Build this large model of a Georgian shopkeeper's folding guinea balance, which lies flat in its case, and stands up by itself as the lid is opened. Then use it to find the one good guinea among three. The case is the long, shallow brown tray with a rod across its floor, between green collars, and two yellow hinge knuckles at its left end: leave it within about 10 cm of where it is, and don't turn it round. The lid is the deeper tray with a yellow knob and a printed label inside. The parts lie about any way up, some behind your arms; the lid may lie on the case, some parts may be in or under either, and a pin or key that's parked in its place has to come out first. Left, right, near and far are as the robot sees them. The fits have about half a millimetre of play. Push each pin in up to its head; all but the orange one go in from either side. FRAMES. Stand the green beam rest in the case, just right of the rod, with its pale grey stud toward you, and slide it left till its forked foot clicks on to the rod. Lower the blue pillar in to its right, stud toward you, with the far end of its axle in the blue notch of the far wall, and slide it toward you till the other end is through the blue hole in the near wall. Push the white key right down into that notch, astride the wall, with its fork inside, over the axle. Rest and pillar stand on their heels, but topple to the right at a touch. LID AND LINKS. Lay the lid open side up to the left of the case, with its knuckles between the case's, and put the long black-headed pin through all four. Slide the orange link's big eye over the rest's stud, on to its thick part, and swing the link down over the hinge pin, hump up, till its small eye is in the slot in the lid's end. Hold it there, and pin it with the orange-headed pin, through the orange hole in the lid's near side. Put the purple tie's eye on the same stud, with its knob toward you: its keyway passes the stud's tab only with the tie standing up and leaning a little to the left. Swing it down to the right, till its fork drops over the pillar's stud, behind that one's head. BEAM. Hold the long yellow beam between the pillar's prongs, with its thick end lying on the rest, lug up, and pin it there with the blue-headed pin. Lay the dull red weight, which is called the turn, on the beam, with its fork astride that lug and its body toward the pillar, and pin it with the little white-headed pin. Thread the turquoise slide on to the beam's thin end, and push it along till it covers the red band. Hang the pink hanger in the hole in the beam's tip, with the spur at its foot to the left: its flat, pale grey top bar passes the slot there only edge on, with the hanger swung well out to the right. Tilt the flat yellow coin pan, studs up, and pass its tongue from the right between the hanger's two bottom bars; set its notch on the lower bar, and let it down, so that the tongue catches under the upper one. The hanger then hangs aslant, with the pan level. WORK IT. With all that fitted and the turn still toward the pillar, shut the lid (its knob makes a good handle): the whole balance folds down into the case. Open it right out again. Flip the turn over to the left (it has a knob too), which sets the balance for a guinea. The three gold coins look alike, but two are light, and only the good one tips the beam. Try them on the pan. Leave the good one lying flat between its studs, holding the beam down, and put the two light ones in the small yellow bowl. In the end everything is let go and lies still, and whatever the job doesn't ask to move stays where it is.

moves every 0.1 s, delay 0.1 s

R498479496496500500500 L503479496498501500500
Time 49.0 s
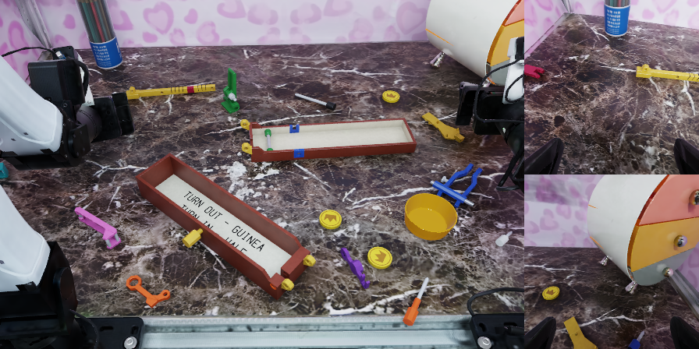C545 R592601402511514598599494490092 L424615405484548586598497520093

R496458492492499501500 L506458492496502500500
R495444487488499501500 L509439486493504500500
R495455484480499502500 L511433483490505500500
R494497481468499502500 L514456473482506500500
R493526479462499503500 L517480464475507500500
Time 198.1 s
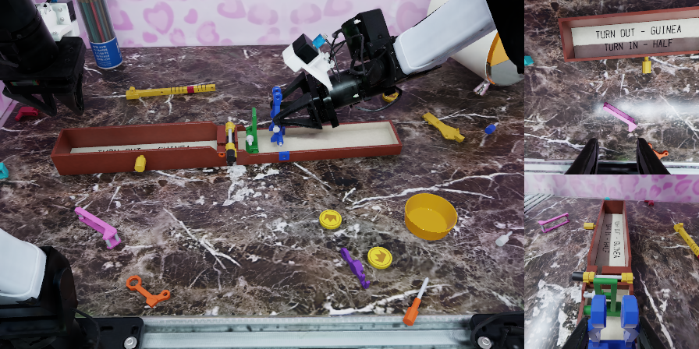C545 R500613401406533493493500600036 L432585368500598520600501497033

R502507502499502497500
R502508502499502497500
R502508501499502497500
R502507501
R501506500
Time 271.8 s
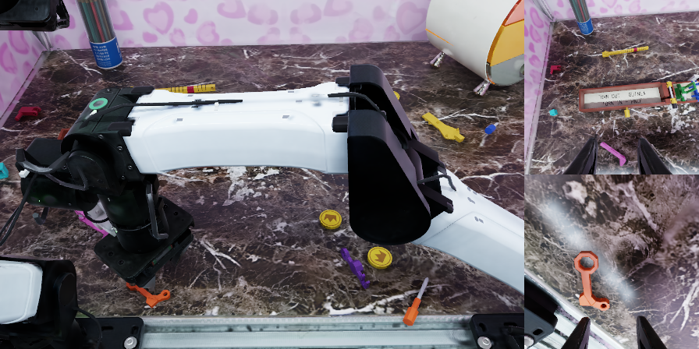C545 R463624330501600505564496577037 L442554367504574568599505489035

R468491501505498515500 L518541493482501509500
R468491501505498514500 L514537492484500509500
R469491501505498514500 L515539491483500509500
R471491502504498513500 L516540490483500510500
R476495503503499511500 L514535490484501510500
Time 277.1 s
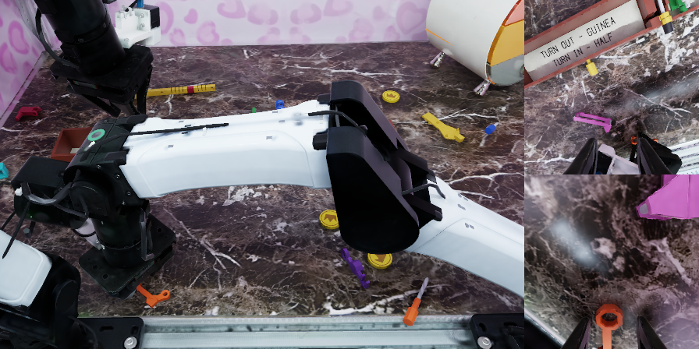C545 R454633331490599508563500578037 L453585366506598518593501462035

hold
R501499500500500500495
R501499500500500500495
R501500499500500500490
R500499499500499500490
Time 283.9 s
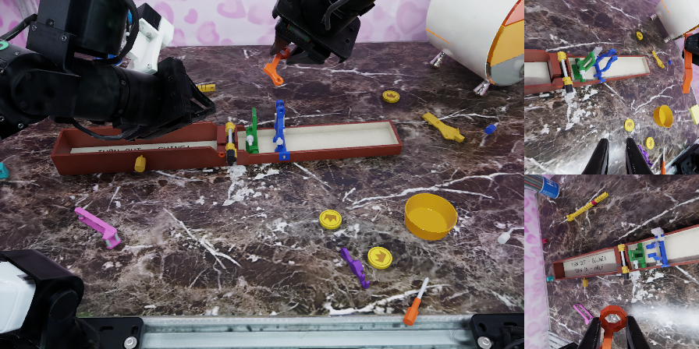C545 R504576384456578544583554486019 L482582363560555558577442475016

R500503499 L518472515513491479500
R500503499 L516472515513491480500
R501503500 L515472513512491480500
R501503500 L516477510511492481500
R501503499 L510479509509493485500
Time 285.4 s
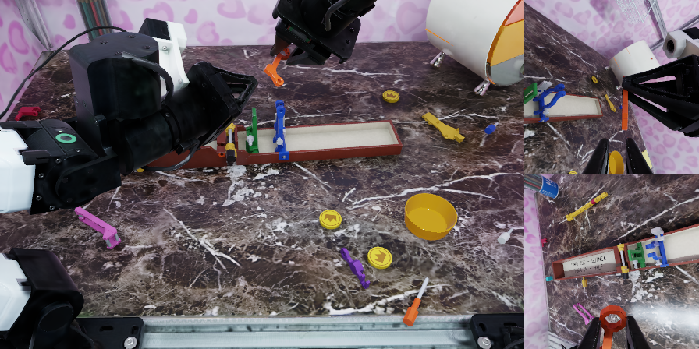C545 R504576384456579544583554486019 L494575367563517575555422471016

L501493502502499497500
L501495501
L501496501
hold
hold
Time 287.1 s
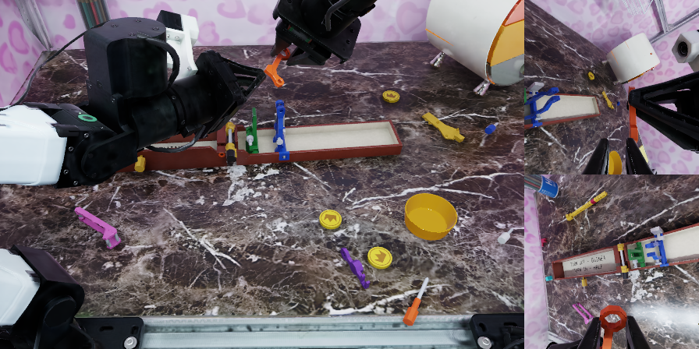C545 R504577384457579544583554485019 L497577373569520569552420471016

L508485506504502498500
R498500499 L508485506504502498500
R497500498 L507485504504502498500
R496499498 L506484503504502498500
R495499497 L504484503504502498500
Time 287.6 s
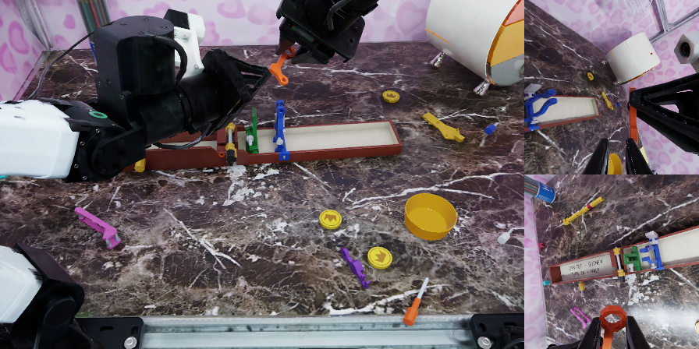C545 R506577385459579545583553484019 L498577375570520569552420471016

R495499497 L504484503504502498500
R496499497 L504484503504502498495
R496499497 L505484502504502498495
R496499497 L504484502504502498493
R495499496 L503486502504501498494
R495499496499498502500 L502488501503501498495
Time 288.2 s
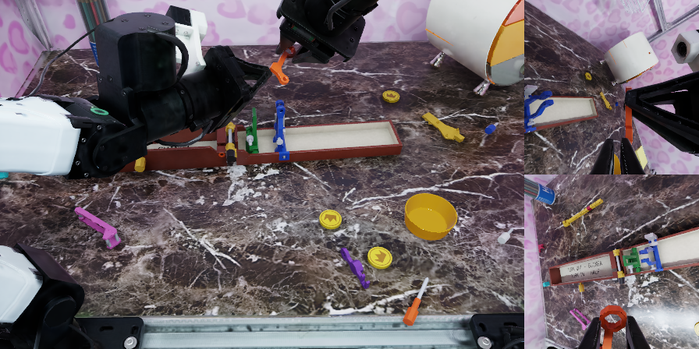C545 R506577386459579546583553484019 L499576375571519568551420469003

R496500495498498501500 L501491501503500498500
R496500495498498501500 L500492501
R496500495498498501500 L500493501
R496500495498498501500 L500493501
R496500495498498501500 L500493501
R496500495 L500493501
R496500496 L500493501
R496501496 L500493501
R496501496 L500493501
R496501495 L500494501
R496501495 L500494501
R496501496 L500494501
R496501496 L500494501
R496501496 L500494501
R496501496 L500494501
R496501495 L500494501
R496501495 L500494501
R497501495 L498494500502500499511
R496501495 L496493500502499499511
R496501495 L493492497502500499513
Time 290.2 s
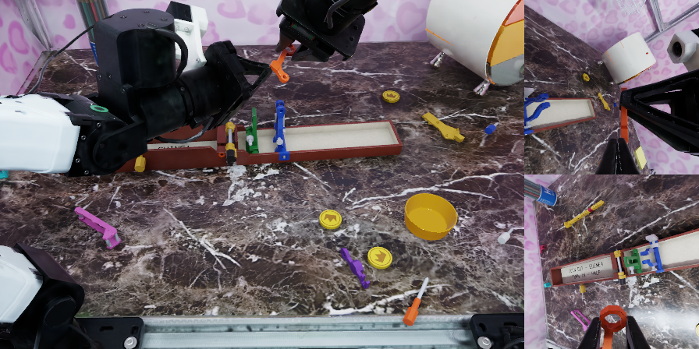C545 R506576386459578547583553484019 L499575375571518568551420468010

R497503495498498501500 L492491493502500498505
R497503495 L489491489
R503502502 L487503488
R512503512502505497500 L487511487496500503500
R513503513503506496500 L490519489494500504500
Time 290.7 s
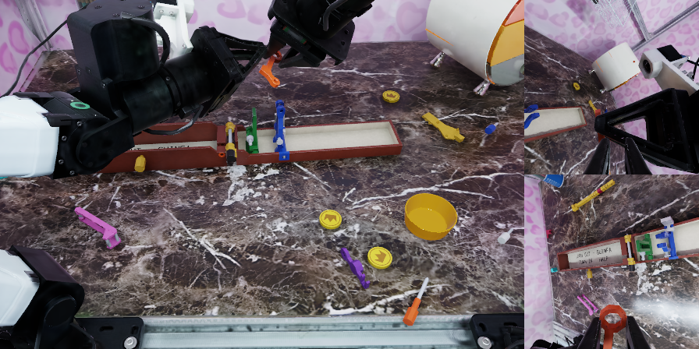C545 R501576381451578539582557488019 L496565373572507569545420461015

R513502514504506496500 L491530491492500506500
R511502512504506496500 L491538492489499508500
R510502511503505497500 L490541491489499509500
R507500508503503498500 L488542490488499509500
R503500505 L488545490488499510500
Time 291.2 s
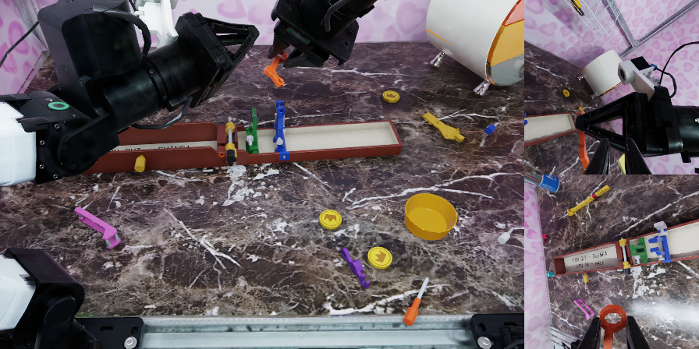C545 R504577383456579542583554485019 L494560370572501569542420457015

R500499502 L491548493487499510500
R499498500 L493550495487499511500
R498498500 L495551497486499511500
R498498500 L495550497487499510500
R498498500 L495548497487499510500
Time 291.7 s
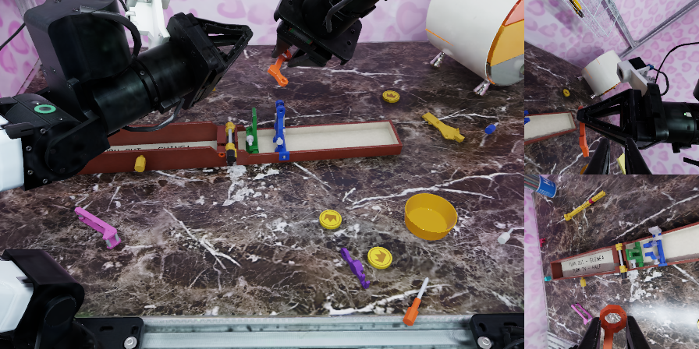C545 R504577384457579543583553485019 L493560369572502569543420458015

R498498500 L495547497488499510500
R498498500 L496541498489499509500
L497529499492500506500
L498518499495500504500
L499510499497500502500
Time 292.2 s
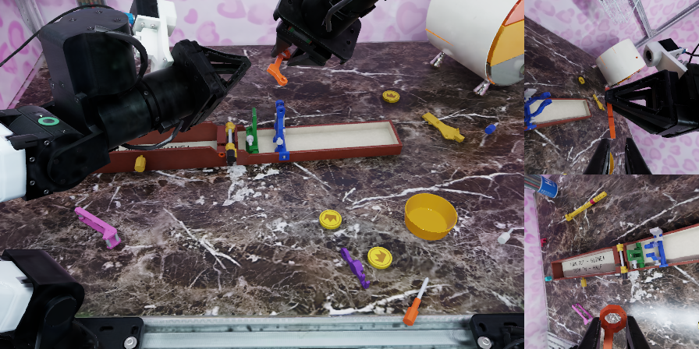C545 R504577384457579544583554486019 L492571368571514569549420466015

L501504499
hold
hold
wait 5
L503498500498499499500
L505498501497498499500
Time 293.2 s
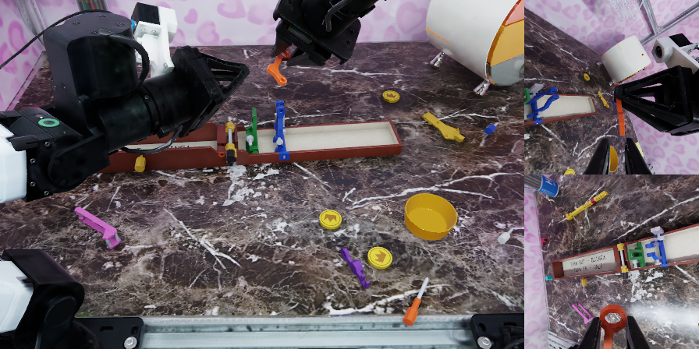C545 R504577384456579543583554486019 L492572368571516569550420467015

L505497502495496499500
L504495504495495499500
L503491507496493499500
L503490508496492498500
L505493509496493499500
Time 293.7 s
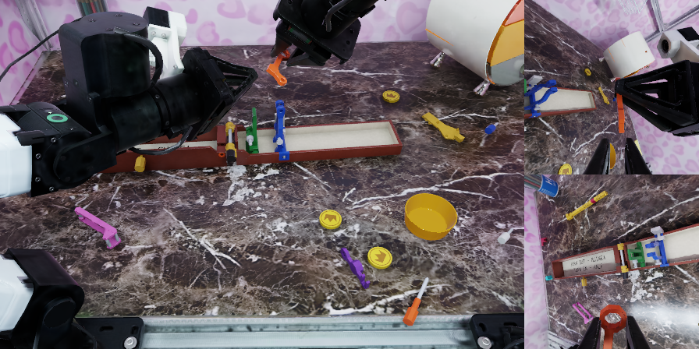C545 R504577384456579543583554486019 L495573368570520569551418473015

L506494511497494499500
L506495513498495499500
L506494513500496498500
L505491512502497498500
L504486512503497497500
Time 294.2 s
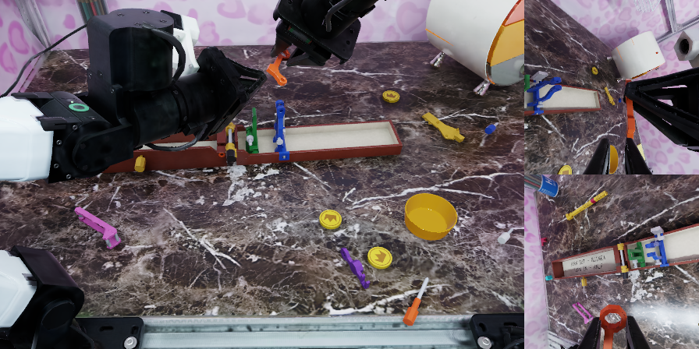C545 R504577384456579543583554486019 L497577371567526570554418479015

L504483512504497496500
L505482512504497496500
L505483511504497496500
L505483511504498496500
L503482510504498496500
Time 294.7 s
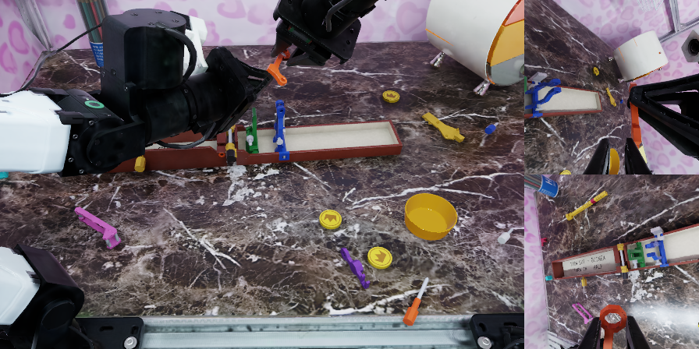C545 R504577384456579543583554486019 L499578373566527570554418480015

L502481508504498496500
L502480506504498496500
L501480506504498496500
L501480506504498496495
L501480506504498496495
L501482505504498496494
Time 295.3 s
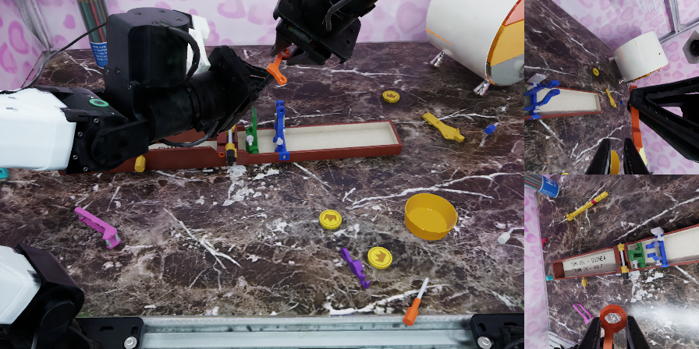C545 R504576384456578544583555486019 L499576374566526571554418479010

R501502499 L501486504503499497495
R502504498 L501489502503500497495
R502504498 L501492501502500498500
R502504498 L501493501
R502504498 L501494501
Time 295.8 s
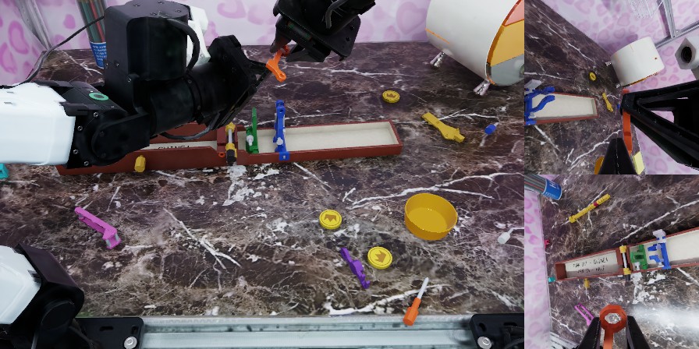C545 R504576385455578544582555486019 L500574374565524572553418479000

R502504498 L501494501
R502504498 L501494500
R502504498 L501495500
R502503498 L501495500
R502504498 L501495500
R501504498 L501496500
R501505498 L501496500
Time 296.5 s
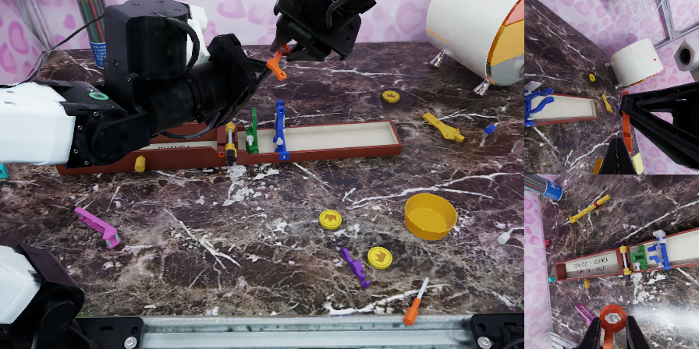C545 R504576384456578544582555486019 L500574375565523572553418479000

R501505498 L501497500
R501504498 L500497500
R501504498 L500497500
R501504499 L500497500
R500503499 L501497500
R500503499 L501497500
R500502499 L501497500
L500497500
L500497500
L500496498501500499511
L499496496501501499511
L496495494501500499513
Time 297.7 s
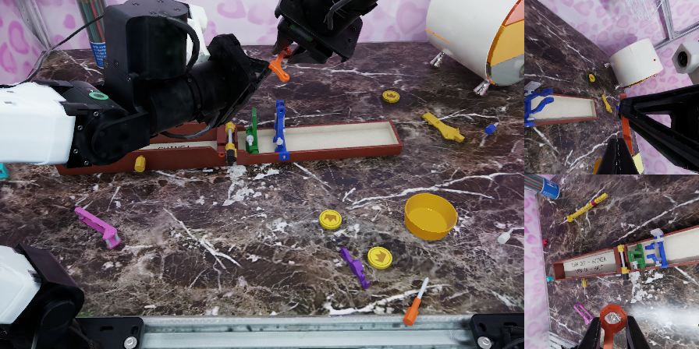C545 R504576384456578544583554486019 L499574375565523572553418479010

L493495491501500499505
L490496487
L489498484
R496494503 L489517484495501505500
R495490506503501503500 L493537489489501510500
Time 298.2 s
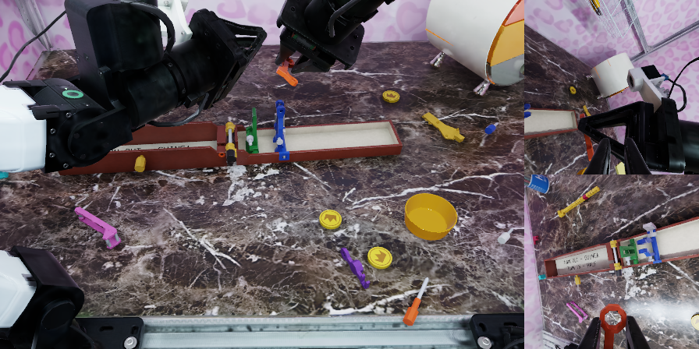C545 R506579382459581541584551484019 L496559372567506574542415469014

R495489506503501503500 L494548491487501512500
R495489506503501503500 L494553491486501514500
R495489506503501503500 L493553490486501514500
R496490505503501503500 L492554489485501515500
R498494503502501502500 L492557489485501515500
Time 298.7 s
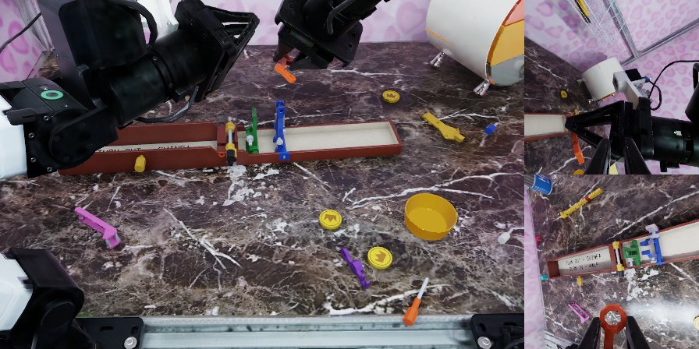C545 R504577383457580543584553485019 L495556370567502574540415467014

R499497502 L494560491484501516500
L496561493484501516500
L498563495484501516500
L499563495484500516500
L498562495485500515500
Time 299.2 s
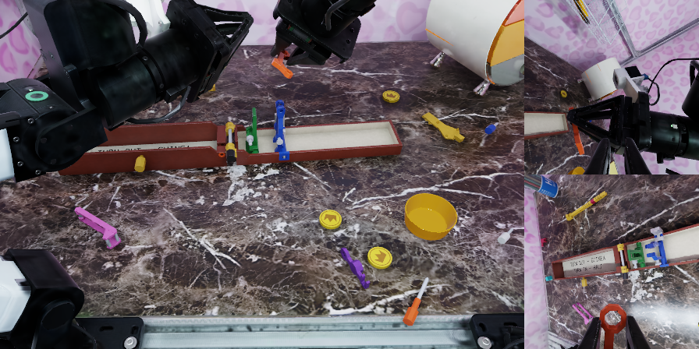C545 R504577384456579543583554485019 L494555368567503574540415467014

L498561496485500515500
L497557497486500515500
L497543498488500512500
L497531499491499509500
L498523499493499507500
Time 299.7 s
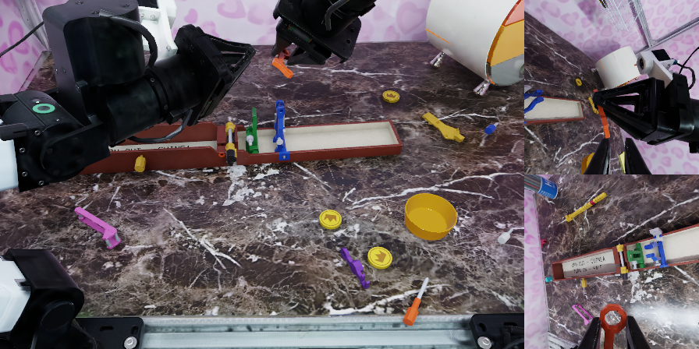C545 R504577384457579544583554485019 L494566367567515573547416474014

L498518499495500505500
L498511499497500503500
L499505500
hold
L500497500
